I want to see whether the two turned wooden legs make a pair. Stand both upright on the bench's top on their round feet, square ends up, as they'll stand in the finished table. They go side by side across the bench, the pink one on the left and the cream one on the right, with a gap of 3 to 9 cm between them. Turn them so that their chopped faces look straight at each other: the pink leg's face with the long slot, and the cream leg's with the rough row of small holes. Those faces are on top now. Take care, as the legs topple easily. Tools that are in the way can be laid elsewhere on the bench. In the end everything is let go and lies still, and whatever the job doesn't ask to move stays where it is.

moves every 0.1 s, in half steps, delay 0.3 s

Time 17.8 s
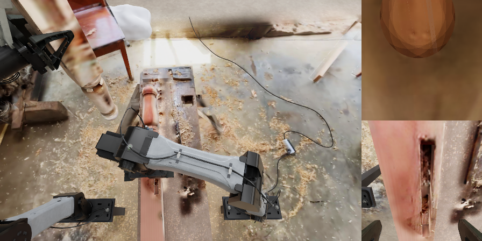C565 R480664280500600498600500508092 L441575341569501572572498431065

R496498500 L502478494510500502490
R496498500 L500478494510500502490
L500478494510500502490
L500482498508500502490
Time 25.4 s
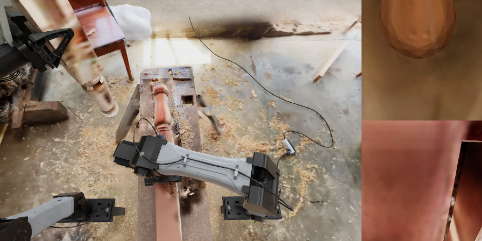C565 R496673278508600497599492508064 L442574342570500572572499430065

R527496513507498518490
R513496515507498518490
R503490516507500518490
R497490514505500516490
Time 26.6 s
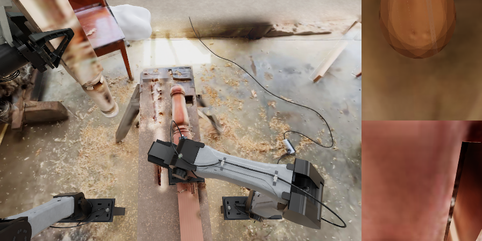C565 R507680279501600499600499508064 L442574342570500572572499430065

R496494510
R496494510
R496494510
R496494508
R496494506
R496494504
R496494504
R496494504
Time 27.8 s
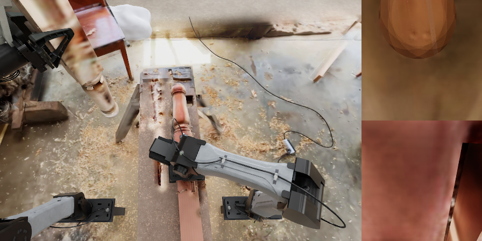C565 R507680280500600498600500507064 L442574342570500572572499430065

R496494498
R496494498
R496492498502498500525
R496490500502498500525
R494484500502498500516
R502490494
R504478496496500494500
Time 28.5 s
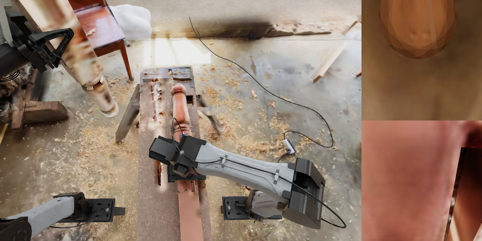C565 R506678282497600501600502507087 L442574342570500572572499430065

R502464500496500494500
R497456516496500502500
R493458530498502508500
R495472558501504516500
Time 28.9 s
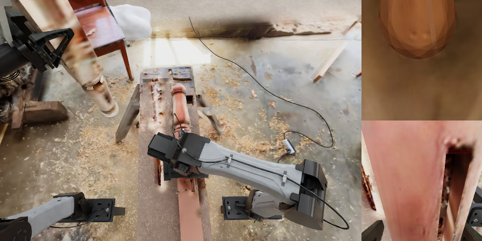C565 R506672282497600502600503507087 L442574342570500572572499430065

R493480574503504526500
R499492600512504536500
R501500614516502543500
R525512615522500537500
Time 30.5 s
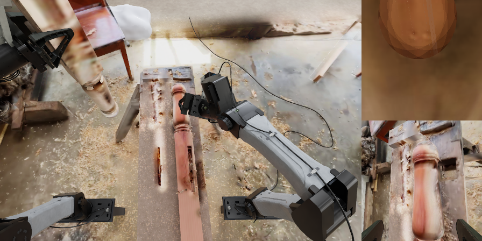C565 R511661338454572551586551506087 L442574342570500572572499430065

R491568478482490495500
R491568478482490495500
R491568478482490495500
R491568478482490495500
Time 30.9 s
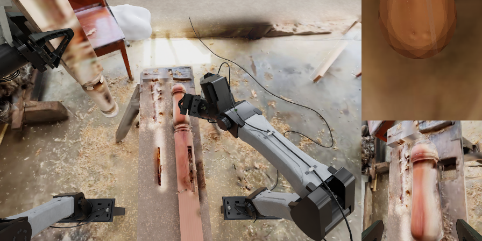C565 R510661338453572551586551506087 L442574342570500572572499430065

R491568478482490495500
R491568478482490495500
R491554480484492495500
R493528488492494498500
R496508494
R498506494
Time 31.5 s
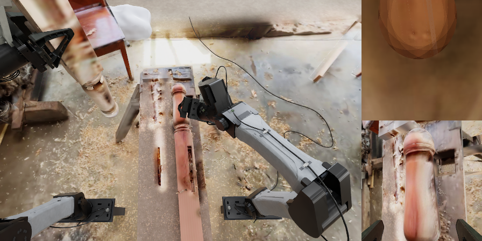C565 R510668337454576545587549505087 L442574342570500572572499430065

R498504496
R500504496
R500504496
R500504498
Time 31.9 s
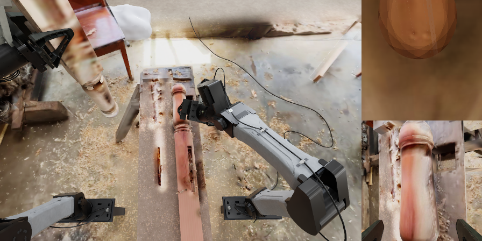C565 R510669336453577544587550505087 L442574342570500572572499430065

R500502498
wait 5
R496506500500500500491
R492510504500500500491
R486522511500500500495
R479534515
R477544513
R476544511
R478538509
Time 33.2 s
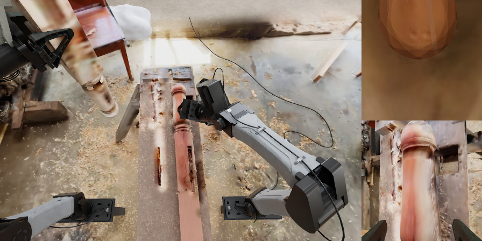C565 R508671338452576545586550506079 L442574342570500572572499430065

R484526505
R488522505
R488518505
R488520505
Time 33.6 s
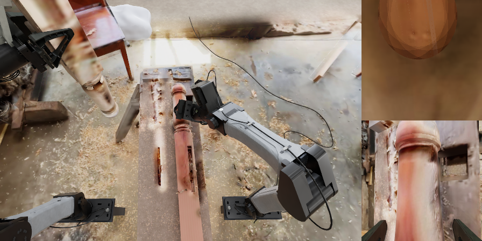C565 R505676340452576544586550507079 L442574342570500572572499430065

R488522505
R490518504
R490518504
R490518504
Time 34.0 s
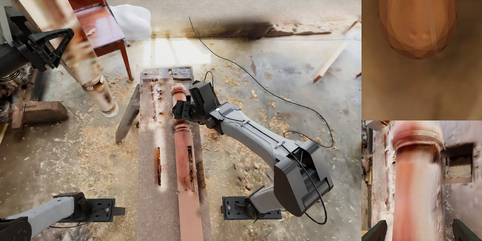C565 R503678342452576543586550508079 L442574342570500572572499430065

R492514502
R494510500
R496506500
R496504500
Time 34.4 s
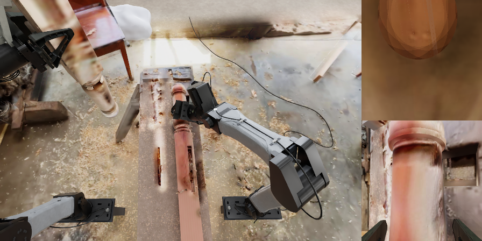C565 R502681343452576543586550507079 L442574342570500572572499430065

R496504500
R496504500
R496504500
R496504500
R498504500
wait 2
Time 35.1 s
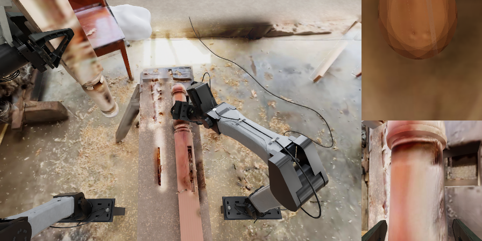C565 R502681342452577543586550507079 L442574342570500572572499430065

hold
R500500502500502498465
R500500502500500500465
R500500502500500500483
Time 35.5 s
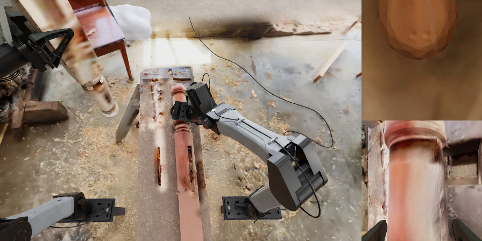C565 R502681342452577543586550506079 L442574342570500572572499430065

R500500502500500500487
R500500502500500500487
R500500502500500500487
hold
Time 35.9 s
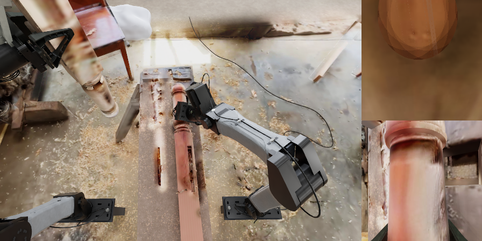C565 R502681342453577543586550506058 L442574342570500572572499430065

hold
R500500502500500496490
R498498502500500492490
R494496502501500482490
R492494502501500472490
R488490505502500464490
R486490505504500460490
R486490505506502458490
R486492505506502458490
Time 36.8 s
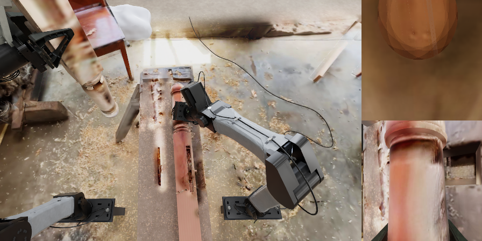C565 R501680342462582543592539507058 L442574342570500572572499430065

R486492505506502458490
R486492505506502456490
R484494505506502456490
R484494505506500458490
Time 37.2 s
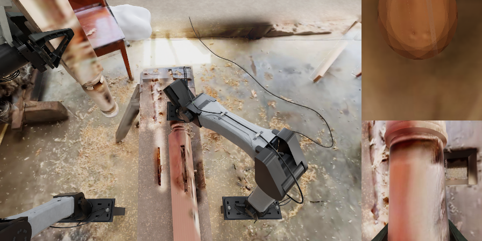C565 R499679342483588544598516507058 L442574342570500572572499430065

R484496505506500458490
R484498505506500458490
R484498505506500458490
R484498505506500458490
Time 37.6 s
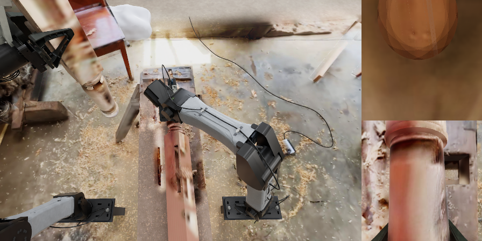C565 R497678342505589545599491508058 L442574342570500572572499430065

R484500505506500462490
R486500505506500466490
R490500506505500474490
R492500506505500482490
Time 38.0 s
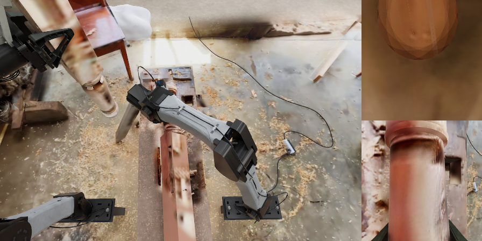C565 R495678342526584547594466508058 L442574341570500572572499430065

R494500506504500490490
R496500506
R496500506
R498500506
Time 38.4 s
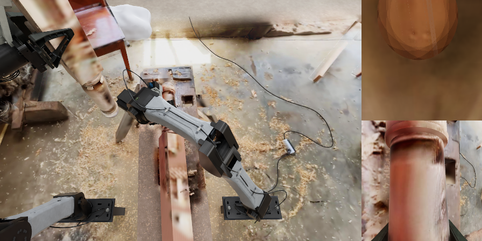C565 R493678342536580547589456507058 L442574341570500572572499430065

R498500504
R498500504
R498500504
R498500504
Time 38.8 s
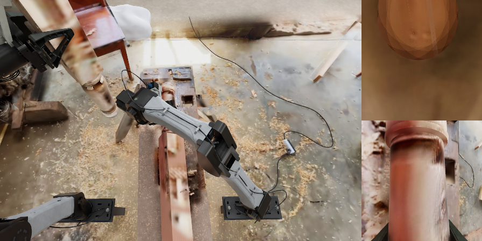C565 R493678342537580547589455507058 L442574341570500572572499430065

R498500506
R498500504
R498500504
R498500504
R498500504
R498498506
R498500504
R490498504502500504536
R484496505502500510536
R478494503501500514522
R478492499499500516500
R486484499499500516500
R486480501501500516500
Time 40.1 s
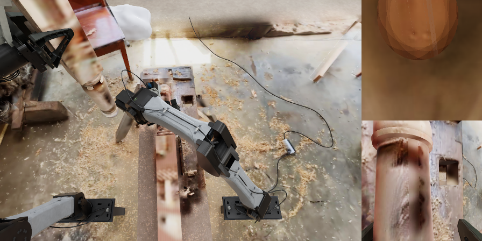C565 R491679342534581548590458508092 L442574341570500572572499430065

R492464498499502522500
R494448498497502530500
R494422496496500540500
R496398492496498548500
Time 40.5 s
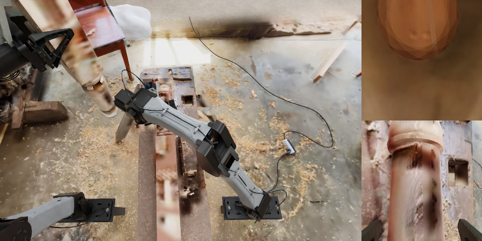C565 R488680342529583547593464508092 L442574341570500572572499430065

R501394486494484540500
R505404476491470530500
R500432456486444509500
R497452442484426491500
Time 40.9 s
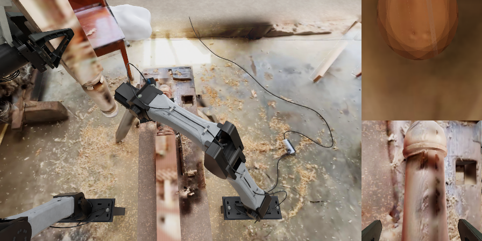C565 R485671341511588546598483509092 L442574341570500572572499430065

R495468430485406475500
R496474420484392467500
R496474408486382465500
R496472408488378466500
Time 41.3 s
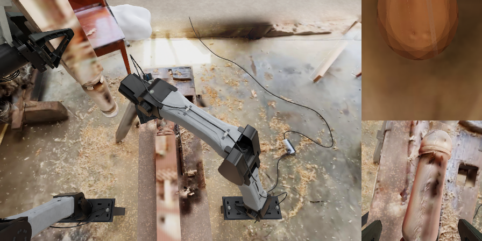C565 R484664336498591541591485537092 L442574341570500572572499430065

R502470410489376468500
R504470412489376468500
R506470412489374470500
R508472412489372472500
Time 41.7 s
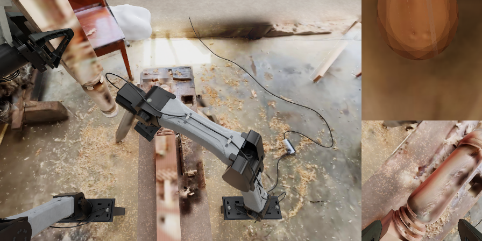C565 R483664324496595531552475582092 L442574341570500572572499430065

R512472409489372476500
R514472409487372479500
R516472409487372481500
R518472411485370483500
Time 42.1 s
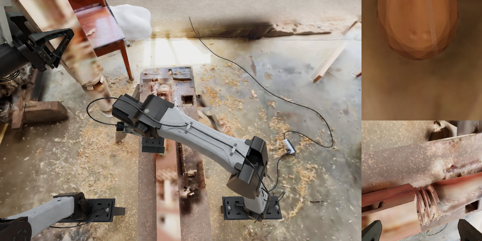C565 R483663312498597523491477597092 L442574341570500572572499430065

R522474411485370485500
R524474413483370487500
R526476415483372489500
R528478417484376493500
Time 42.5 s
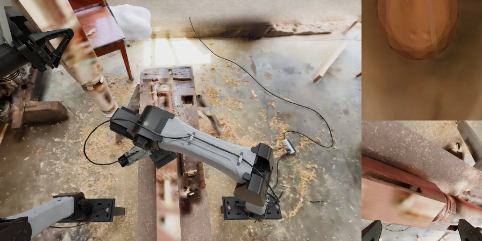C565 R484662300499599515434489574092 L442574341570500572572499430065

R527486427484392495500
R525492435484406495500
R522500451486432497500
R520506463486452497500
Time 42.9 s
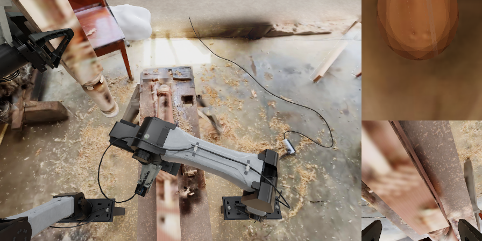C565 R486661289501600507403499525092 L442574341570500572572499430065

R517502473490470500500
R509498480492482502500
R507490482492488504500
R505486484494492506500
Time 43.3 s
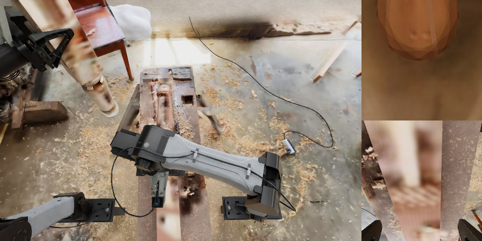C565 R488665285506600503400506499092 L442574341570500572572499430065

R505486486494494506500
R507486486494496506500
R507484486494496506500
R507484486494496506500
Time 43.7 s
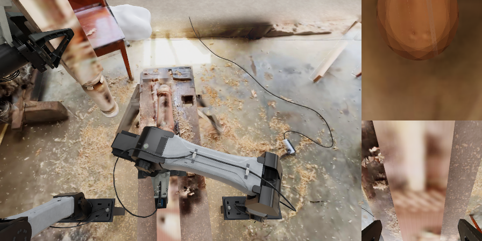C565 R488666284506600502400506495092 L442574341570500572572499430065

R505484486494496506500
R505484486494496506500
R505484486494496506500
R505484486494496506500
R505484486494496506500
R505484488496496506500
R504490492
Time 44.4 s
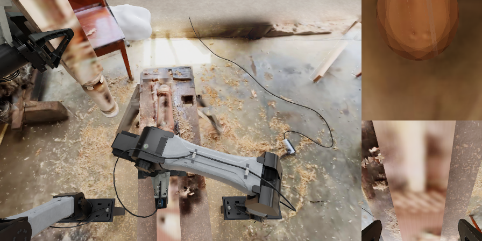C565 R488666284506600502400506495092 L442574341570500572572499430065

R502496496
hold
hold
hold
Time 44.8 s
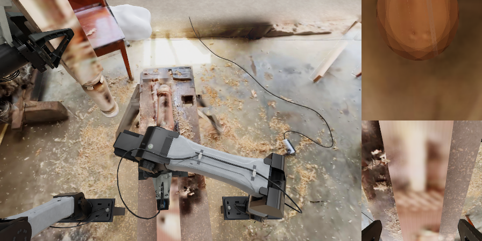C565 R489664283503600501400503494092 L442574341570500572572499430065

R502504496
R502506494
R502512490
R499516488
R501522488
R504524490500500500500
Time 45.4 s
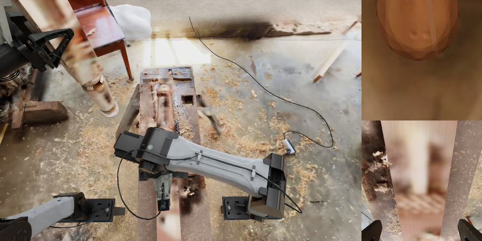C565 R489665282504600500400504493092 L442574341570500572572499430065

R504528494
R502532498
R502534498
R504532498
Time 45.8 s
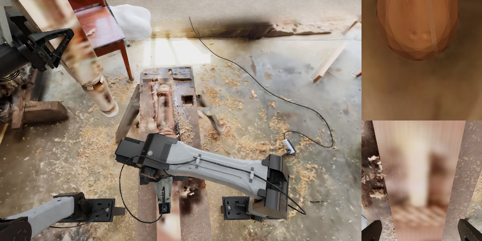C565 R489670281503600500400503491092 L442574341570500572572499430065

R504528498
R502514498
R502512498
R500512500
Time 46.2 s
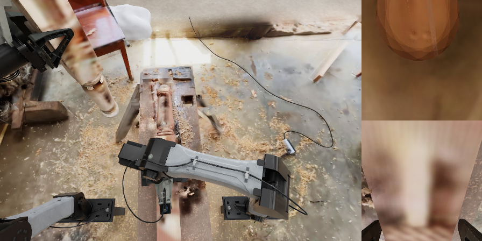C565 R489676280504600500400504491092 L442574341570500572572499430065

R502514500
R502514500
R502510500
R502508500
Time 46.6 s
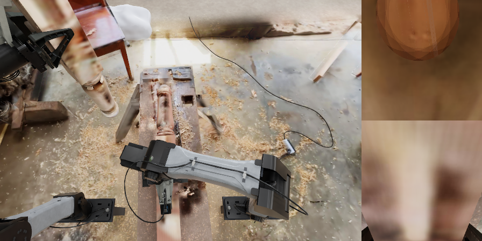C565 R489678280504600500400504491092 L442574341570500572572499430065

R502510500
R502506500
hold
hold
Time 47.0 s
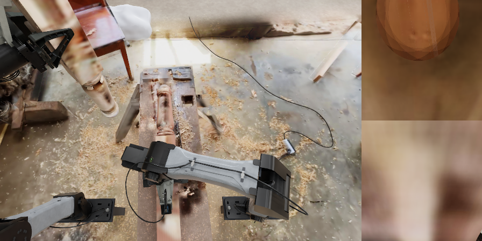C565 R489680280504600500400504491092 L442574341570500572572499430065

hold
R500498500500504500464
R500498500500504500464
R498498500500502500483
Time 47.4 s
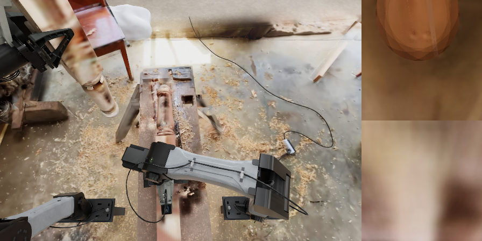C565 R489681280504600500401504491092 L442574341570500572572499430065

R498498500500502502486
R496498500500502502486
R498498500500502500486
hold
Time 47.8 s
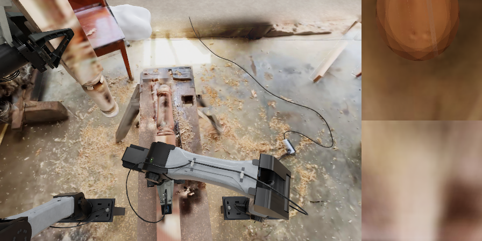C565 R490681280504600500400504491071 L442574341570500572572499430065

hold
R502432498
R508366494
R525346485502502508490
R515348485509502530490
R512376489514502537490
R526386491513502531490
R524402497513504527490
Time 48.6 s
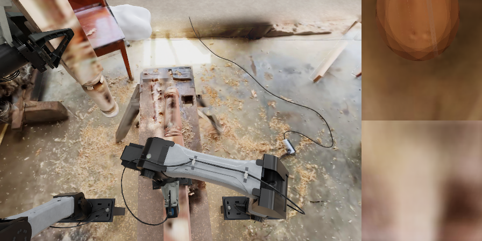C565 R496670276514599494401513491071 L442574341570500572572499430065

R516416501513504525490
R506432506513502521490
R502440508513502519490
R498444510511502520490
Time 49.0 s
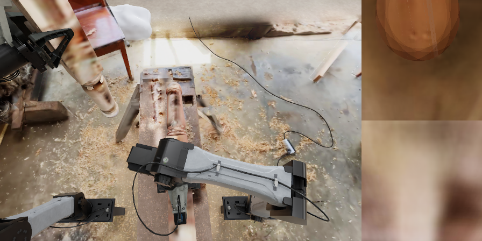C565 R501662273509600496401508491071 L442574341570500572572499430065

R498444510511502520490
R498444510511502520490
R499444512513502519490
R499444512513502519490
R499444512511502520490
R498444510511502520490
R496444510511502520490
R499444512513502519490
R499444512513502519490
R499444512511502520490
R498444510511502520490
R498444510511502520490
R498444510511502520490
R499444512513502519490
R499444512513502519490
R499444512511502520490
R498444510511500520490
R496444510511500520490
R499444512511502520490
R499444512513500519490
R499444512513500519490
R499444512513502519490
R496444510511502520490
R498444510511500520490
R496444510511500520490
R498444510511500520490
R500500500500500500490
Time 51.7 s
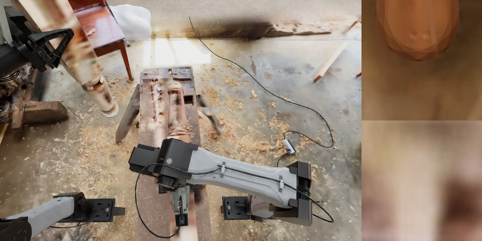C565 R501661273509600496401508491071 L442574341570500572572499430065

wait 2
R494484502
R492476506504500510490
R492476506504500510490
R492476506504500510490
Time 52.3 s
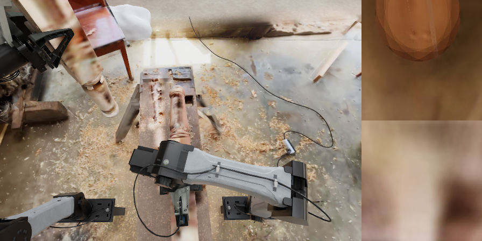C565 R503665272513599494401512491070 L442574341570500572572499430065

R492476506504500510490
R492476506504500508490
R492476506504500508490
R492476506504500510490
R492476506504500510490
R492476506504500508490
R492476506504500508490
R492476506504500510490
R492476506504500510490
R492476506504500508490
R492476506504500508490
R492476506504500510490
R492476506504500510490
R492476506504500508490
R492476506504500508490
R492476506504500510490
R492476506504500510490
R492476506504500508490
R492476506504500508490
R492476506504500510490
R492476506504500510490
R492476506504500508490
R492476506504500508490
R490472508507506512490
R490468510507512514490
R485454517509528522490
R481442523509542530490
R480422533512560541490
R480402541512576551490
R484386551515586557490
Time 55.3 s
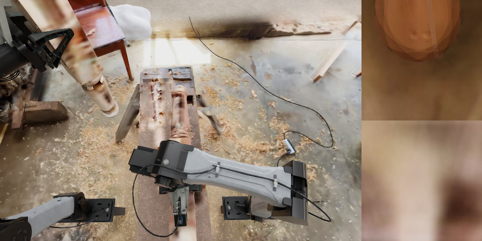C565 R502664272511599494401511498070 L442574341570500572572499430064

R485380557515590559490
R485376561515588561490
R481370569519588565490
R485360575521586567490
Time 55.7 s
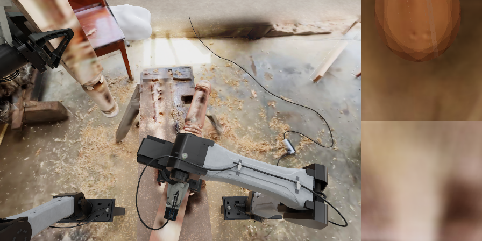C565 R501656277491600498406493534070 L442574341570500572572499430064

R492352580523586569490
R498342588525586573490
R504332592527586575490
R512324594530584579490
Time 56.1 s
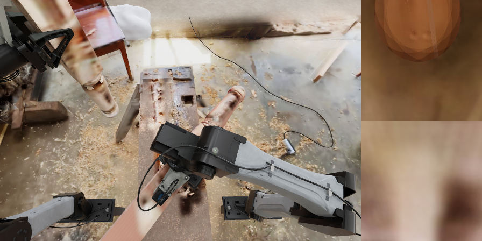C565 R499646285472595510431472567070 L442574341570500572572499430064

R520314595534584581490
R532304597536584582490
R543296598538584584490
R557288601542586586490
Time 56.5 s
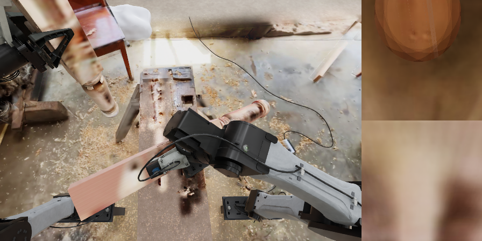C565 R500634295457585530470455584070 L442574341570500572572499430064

R571280601546586588490
R589276598550588586490
R604270593552590586490
R622268586556592586490 L504502500
